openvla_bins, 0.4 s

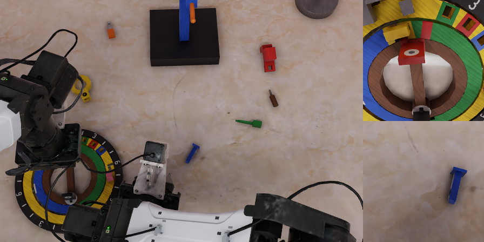R -37 108 805, 21 -39 89, 97 19 -14, 24. L -213 73 784, 3 43 90, 100 -7 0, 27. Camera 845, 0 -39 -92

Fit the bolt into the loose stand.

136 123 133 147 135 147 65 128 128 128 128 126 124 71
